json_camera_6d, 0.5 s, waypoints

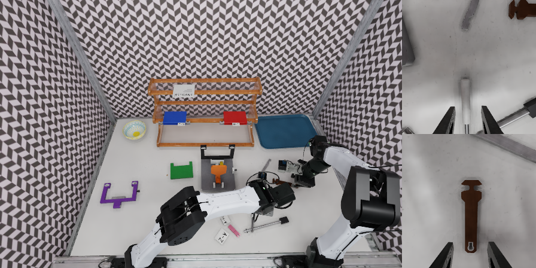R 399 201 899, -23 57 79, 26 -74 62, 42. L 218 275 824, 15 30 94, 97 15 -20, 33. Camera 875, -2 -63 -77
{"right": {"position": [0.399, 0.201, 0.899], "rotation": [-0.938, -0.347, -0.019, 0.263, -0.743, 0.616], "gripper": 0.042}, "left": {"position": [0.218, 0.275, 0.824], "rotation": [0.204, -0.942, 0.268, 0.968, 0.153, -0.198], "gripper": 0.033}}

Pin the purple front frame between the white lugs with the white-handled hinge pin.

{"right": {"position": [0.400, 0.202, 0.899], "rotation": [-0.940, -0.341, -0.014, 0.262, -0.746, 0.612], "gripper": 0.042}, "left": {"position": [0.210, 0.296, 0.814], "rotation": [0.194, -0.885, 0.423, 0.980, 0.153, -0.129], "gripper": 0.032}}
